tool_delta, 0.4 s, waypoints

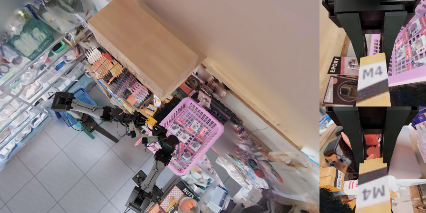R -35 1280 258, -48 24 84, 19 -91 37, 20. L -69 1279 274, 98 16 -13, -20 92 -35, 21. Camera 1501, 0 96 27, 100 0 0

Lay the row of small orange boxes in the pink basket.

R500500500500500500495 L500500500500500500524
